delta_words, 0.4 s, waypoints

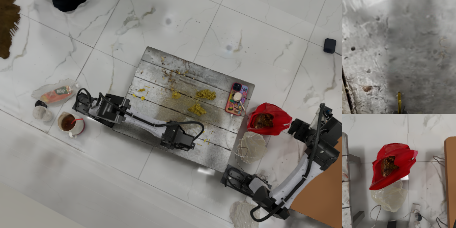R 514 1123 147, 18 89 42, 90 2 -43, 92. L 3 1402 139, 3 100 1, -37 2 -93, 1. Camera 1428, 0 98 18, 100 0 0

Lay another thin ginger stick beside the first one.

R right 0 L left 5 down 1 near 4 tipleft 1 close 1
